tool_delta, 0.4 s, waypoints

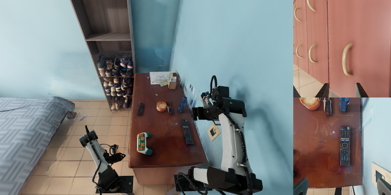R 310 534 373, -1 89 45, 100 2 -1, 94. L -221 1121 332, 67 63 39, 68 -73 -1, 36. Camera 839, 0 72 70, 100 0 0

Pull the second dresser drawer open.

R500500500 L478504591499503497499
